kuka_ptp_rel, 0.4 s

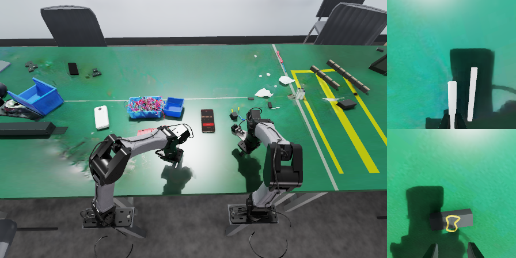R joints -2 93 58 -50 1 -40, 291 -321 52, 8 -2 -100, 60 -79 6, 32. L joints -47 114 79 -53 1 -27, 251 41 27, 1 -2 -100, -34 -94 1, 6. Camera -164 -46 989, 52 -2 -85, -3 -100 0

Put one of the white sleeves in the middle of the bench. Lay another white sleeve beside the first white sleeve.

R: PTP_REL {A1 -0.02, A2 0.03, A3 -0.10, A4 0.09, A5 -0.03, A6 -0.02}
R: GRIP(32.7)
L: PTP_REL {A1 0.01, A2 -0.02, A3 -0.20, A4 -0.01, A5 0.02, A6 -0.16}
L: GRIP(2.9)
